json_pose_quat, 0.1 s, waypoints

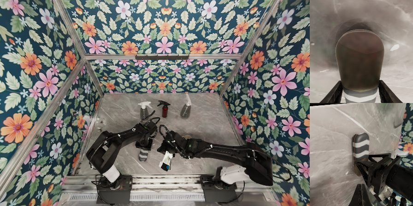R 155 45 123, 15 68 -72, 15 71 69, 0. L 202 138 36, -1 0 -100, -21 -98 0, 55. Camera -113 69 903, 64 0 -77, -1 -100 0
{"right": {"position": [0.155, 0.045, 0.123], "rotation": [0.044, 0.098, 0.923, 0.371], "gripper": 0.000}, "left": {"position": [0.202, 0.138, 0.036], "rotation": [0.001, -0.994, 0.107, 0.006], "gripper": 0.055}}

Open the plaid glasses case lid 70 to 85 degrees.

{"right": {"position": [0.154, 0.045, 0.123], "rotation": [0.037, 0.100, 0.923, 0.369]}, "left": {"position": [0.203, 0.139, 0.041], "rotation": [-0.062, -0.992, 0.108, 0.013], "gripper": 0.052}}
